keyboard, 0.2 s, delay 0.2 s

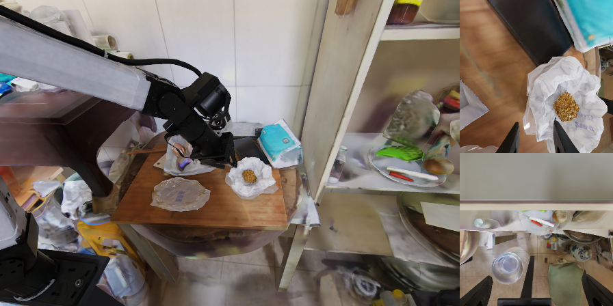R 482 110 311, 6 88 46, 99 0 -12, 92. L -24 345 376, 43 88 20, 87 -35 -35, 32. Camera 418, -4 63 77, 100 6 0

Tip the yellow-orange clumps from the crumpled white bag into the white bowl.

L> d4 f5
